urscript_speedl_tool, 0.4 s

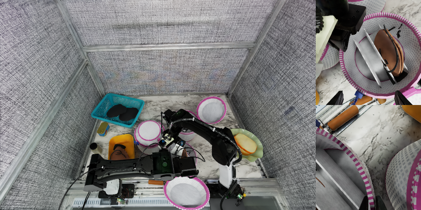R 36 777 322, -38 84 -38, -73 -2 68, 7. L 60 679 212, 18 85 49, 87 9 -49, 61. Camera 903, -2 77 64, 100 2 0

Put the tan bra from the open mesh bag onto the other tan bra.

speedl(in_tool([-0.070, 0.002, -0.043, -0.37, -0.02, 0.62]), a=5) # right
rq_move(255) # right
speedl(in_tool([0.015, 0.020, 0.014, -0.02, 0.02, -0.01]), a=5) # left
rq_move(81) # left
